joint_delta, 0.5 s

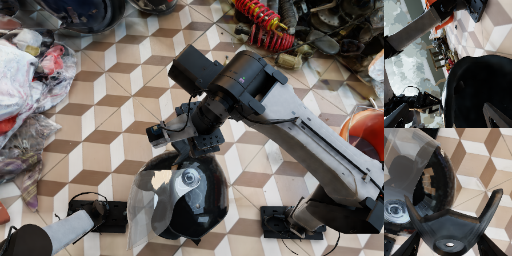R joints 52 108 120 -90 -20 -58, 185 22 255, -16 36 -92, 93 38 -1, 72. L joints -140 98 71 -84 -76 -8, -93 16 218, 70 -68 -22, 2 33 -94, 94. Camera 54 4 725, 32 2 -95, 3 -100 -1

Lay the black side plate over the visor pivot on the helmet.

R511489506488470468495 L519491482465470477501
